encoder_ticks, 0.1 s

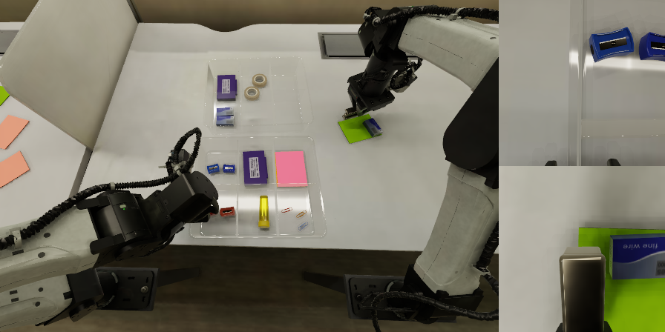R joints 5 132 111 -67 8 75, 454 -291 49, 4 -14 -99, -94 -35 1, 18. L joints -56 75 32 -24 -21 -56, 197 129 43, 50 -9 -86, 5 -99 13, 30. Camera 58 -4 544, 40 2 -91, 3 -100 -1
2110,3550,3307,1285,2143,2900,18,1415,2903,2409,1773,1810,1410,30

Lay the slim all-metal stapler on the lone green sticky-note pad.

2109,3535,3307,1275,2170,2920,0,1415,2903,2409,1773,1810,1410,30
